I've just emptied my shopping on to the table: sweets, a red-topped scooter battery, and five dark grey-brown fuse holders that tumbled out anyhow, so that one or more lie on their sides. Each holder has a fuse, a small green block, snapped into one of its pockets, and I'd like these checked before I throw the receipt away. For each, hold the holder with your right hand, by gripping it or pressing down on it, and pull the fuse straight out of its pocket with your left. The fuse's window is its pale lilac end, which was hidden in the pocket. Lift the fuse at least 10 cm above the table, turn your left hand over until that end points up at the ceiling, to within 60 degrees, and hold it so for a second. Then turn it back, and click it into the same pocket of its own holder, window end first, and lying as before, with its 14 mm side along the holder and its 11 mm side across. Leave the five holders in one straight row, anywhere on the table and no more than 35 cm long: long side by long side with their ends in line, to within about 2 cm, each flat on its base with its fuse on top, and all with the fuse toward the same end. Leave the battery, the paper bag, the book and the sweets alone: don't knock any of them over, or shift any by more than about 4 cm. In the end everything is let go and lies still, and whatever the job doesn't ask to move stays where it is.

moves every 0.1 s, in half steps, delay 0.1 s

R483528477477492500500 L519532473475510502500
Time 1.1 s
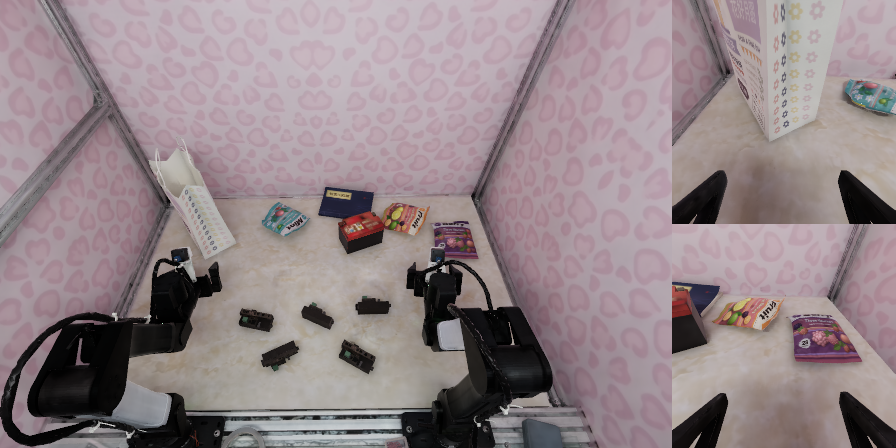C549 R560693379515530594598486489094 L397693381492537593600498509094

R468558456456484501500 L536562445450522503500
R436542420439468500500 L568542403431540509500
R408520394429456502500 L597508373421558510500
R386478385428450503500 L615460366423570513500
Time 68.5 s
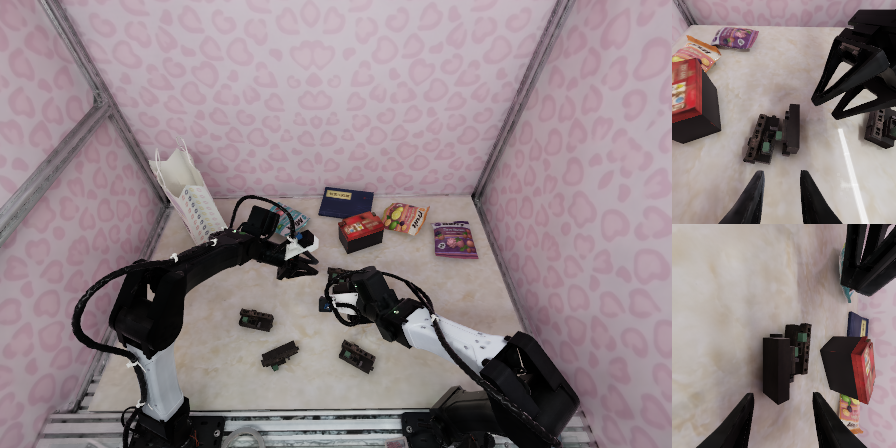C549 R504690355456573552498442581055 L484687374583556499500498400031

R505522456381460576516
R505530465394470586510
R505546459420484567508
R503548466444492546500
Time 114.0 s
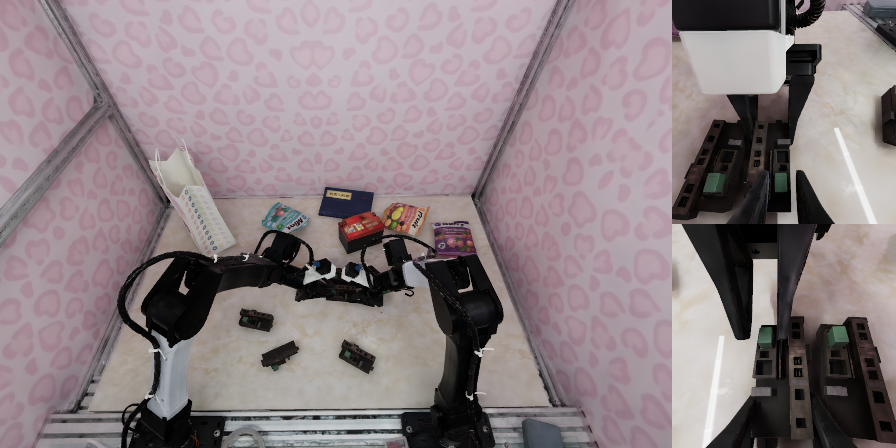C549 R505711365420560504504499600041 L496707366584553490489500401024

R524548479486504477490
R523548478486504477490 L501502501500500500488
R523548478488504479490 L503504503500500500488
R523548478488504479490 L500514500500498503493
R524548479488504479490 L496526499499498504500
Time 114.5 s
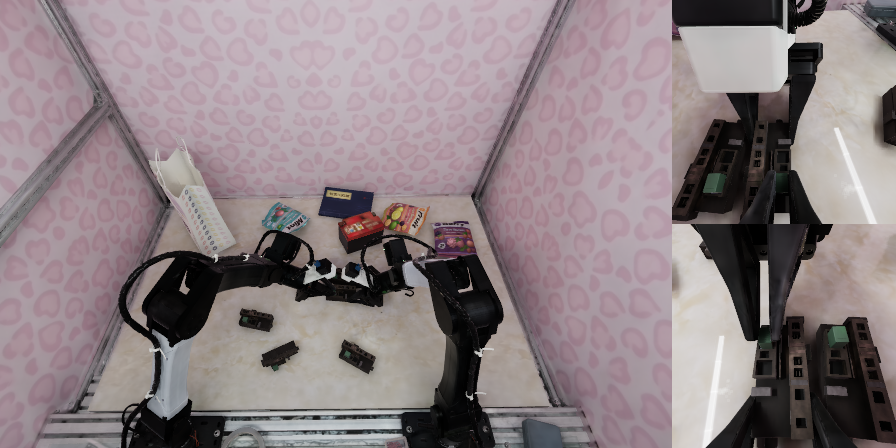C549 R505711365420560504504499600041 L496707366584553490489499401013

R523548478488504479490 L492538494496496510500
R523548478488504479490 L486550491493496513500
R523548478486504477490 L486548491493494513500
R523548478486504477490 L486546491493496513500
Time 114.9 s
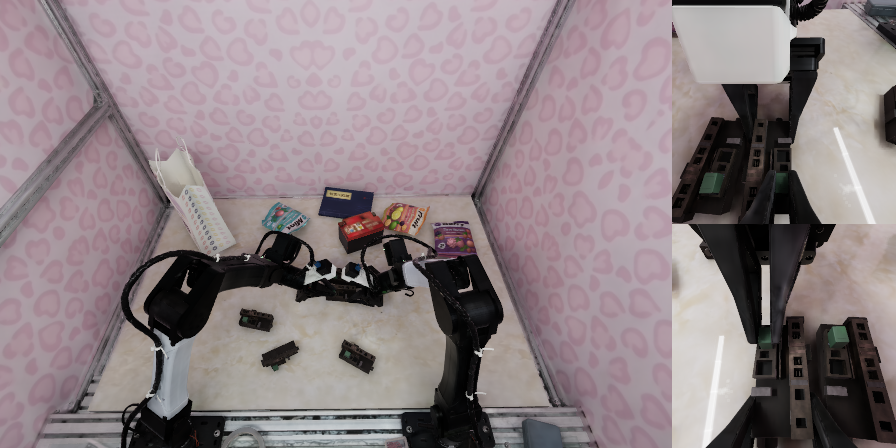C549 R505711365420560504504499600041 L496708366584553490489499401012

R523548478486504477490 L485546490493494513488
R523548478488504479490 L485546490493494513488
R523548478486504480490 L485546490491494514491
R524546479486504480490 L485546490493496515491
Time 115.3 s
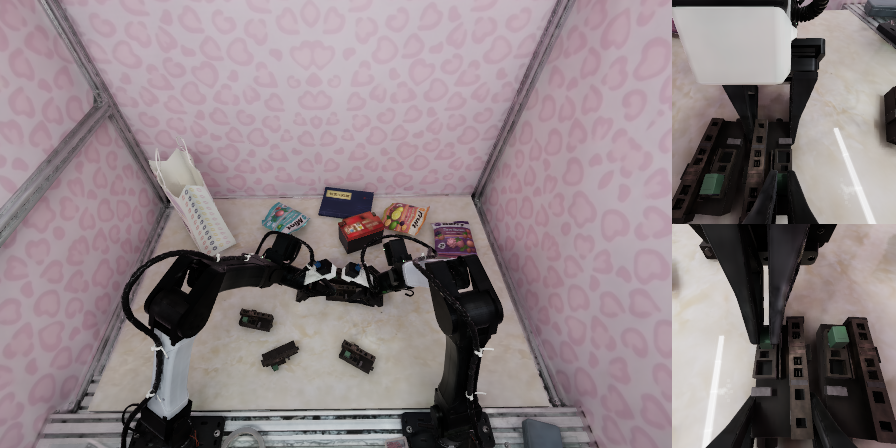C549 R505711365420560504504499600041 L496708367584553490489499401010

R523548478486504477490 L485546490494496514491
R523548478486504477490 L485546490493496513491
R523548478486504477490 L485546490491494514491
R523548478486504477490 L485546490491494514491
R523548478485504479490 L485544490494496514491
R523548478485504479490 L485546490494496514491
R523548478485504479490 L485546490494496514491
R523548478486504477490 L485546490491494514491
R523548478486504477490 L485546490491494514491
R523548478486504477490 L490530493494498508491
R524548479485504479490 L496516496497500506491
R523546478485504479490 L500498500500500500491
R523546478485504479490 L503480506504502496491
R523548478486504477490 L504468507506502494491
R523548478486504477490 L506456509507502490491
R523548478486504477490 L506446509509502489491
R523548478485504479490 L507438510509504489491
R523548478485504479490 L499430501506504492491
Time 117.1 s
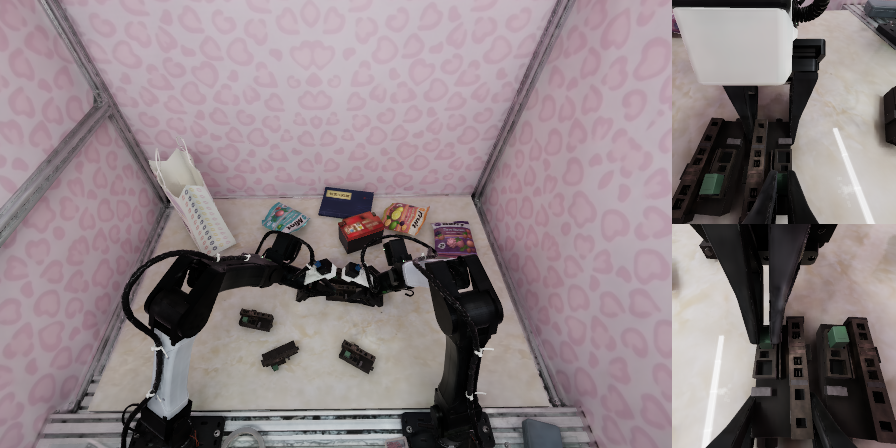C549 R505711365420560504504499600041 L496708367584553489489498401010

R523546478485504479490 L490420493503506494491
R523548478486504477490 L466408499511508492491
R524548479486506477490 L443394508521510488491
R524548482486506477490 L444390546554514478491
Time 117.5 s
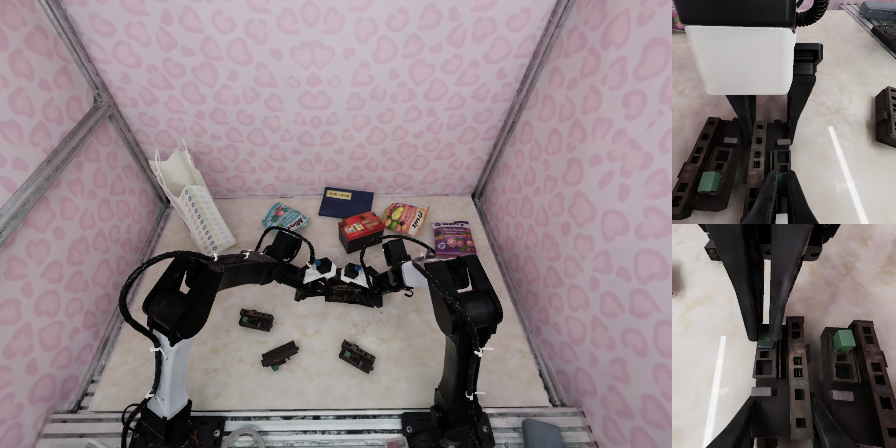C549 R504711365420560502503499600041 L493704366583554487487497401010

R526548483486506477490 L454402581584516472491
R526548483486506477490 L493416596614522465491
R526548483486506477490 L521420602635526461491
R526548483486506477490 L534420598649528461491
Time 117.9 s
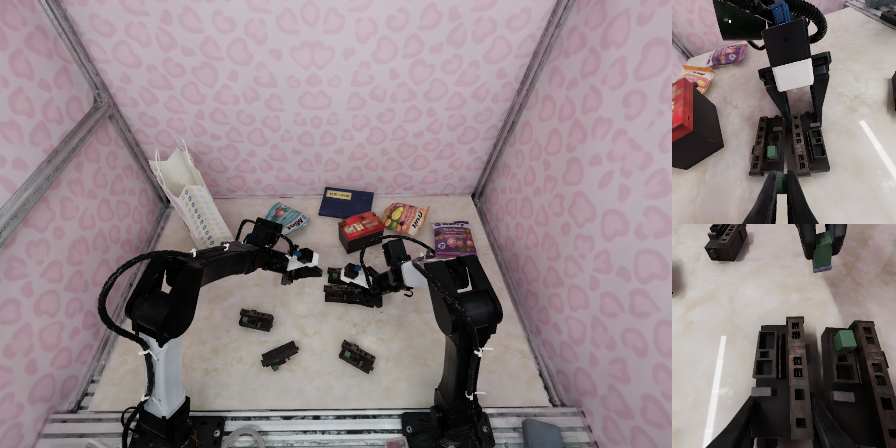C549 R504711365420560502503499600041 L488694379589546503484537409010

R526548483486506477490 L531424590652526464491
R526548483486506477490 L523412575656524466491
R526548483486506477490 L517400564659522466491
R526548483486506477490 L508392548662516469491
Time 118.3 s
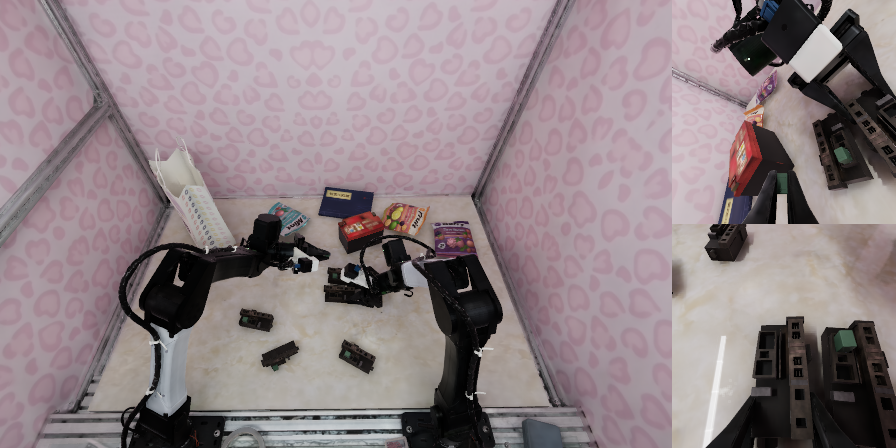C549 R504711365420560502503499600041 L493691389595526515484586452010

R526548483486506477490 L499390537663512470491
R526548483486506477490 L491392520662508471491
R526546483486506477490 L484398507660504473491
R527548482486506477490 L480412497645500477491
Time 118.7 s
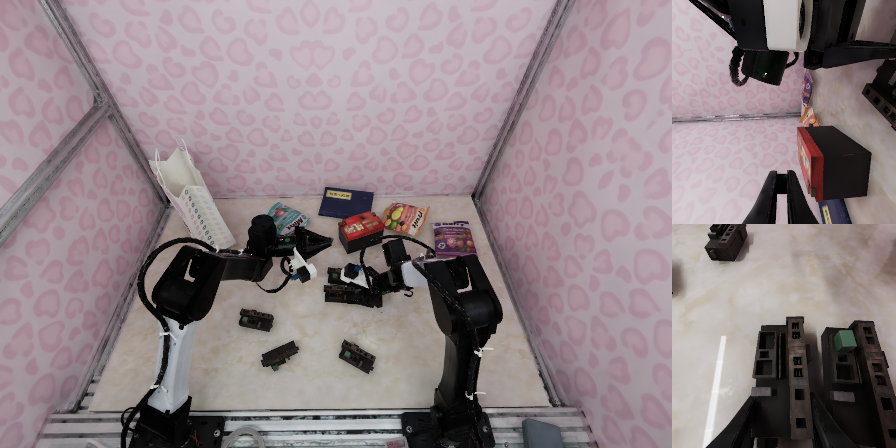C549 R504711365420560502503499600041 L493683392598502518494598519010

R526548483486506477490 L479424490629498478491
R526548483486506477490 L482440493592496483491
R526548483486506477490 L484456498561494488491
R526546483486506477490 L486464503537494492491
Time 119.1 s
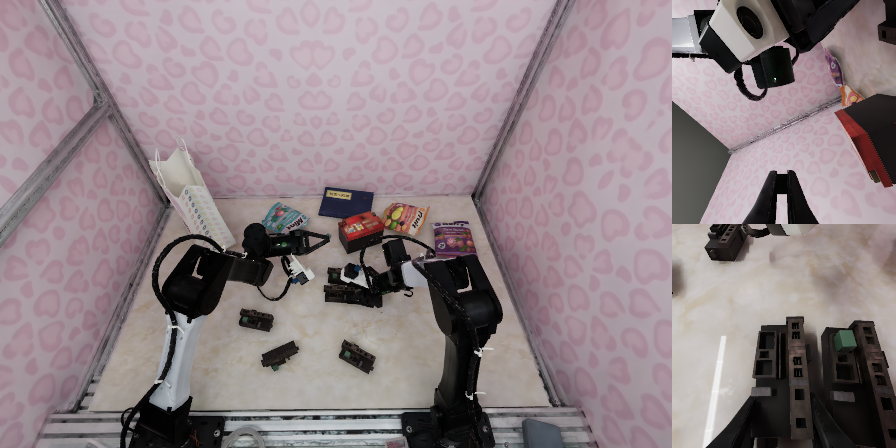C549 R504711365420560502503499600041 L492679390598488513502580560010

R526548483486506477490 L487468507524494493491
R526548483486506477490 L489472508517494495491
R526548483486506477490 L490474510514494495491
R526546483486506477490 L490476510513494496491
